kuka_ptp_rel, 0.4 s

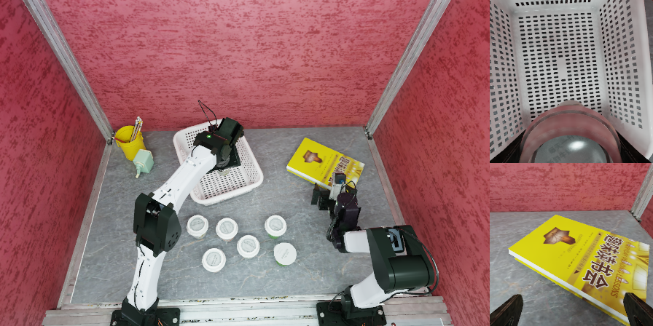R joints 3 91 21 52 7 1, 395 -302 103, 95 -7 -32, -6 -100 3, 93. L joints -31 125 124 -66 -14 -42, 459 77 169, 43 2 -90, 21 -97 8, 70. Camera -120 31 1001, 57 -3 -82, -4 -100 1

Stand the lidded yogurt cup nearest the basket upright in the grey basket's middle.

L: PTP_REL {A1 4.88, A2 7.39, A3 3.43, A4 1.80, A5 4.29, A6 12.08}
L: GRIP(64.8)
